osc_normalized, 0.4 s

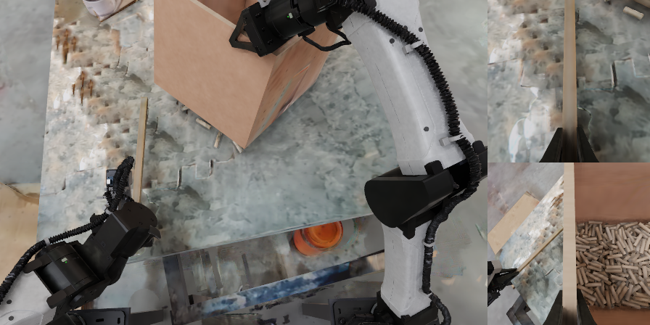R 437 -27 302, 26 64 -72, 72 -63 -30, 10. L 223 185 69, 68 0 -74, 0 -100 -1, 14. Camera 45 -10 741, 37 -4 -93, -4 -100 2

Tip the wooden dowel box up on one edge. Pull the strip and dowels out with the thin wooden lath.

[0.000, 0.000, 0.000, 0.000, 0.000, 0.000, 1.00, -0.183, -0.469, -0.022, -0.006, 0.002, -0.184, 1.00]
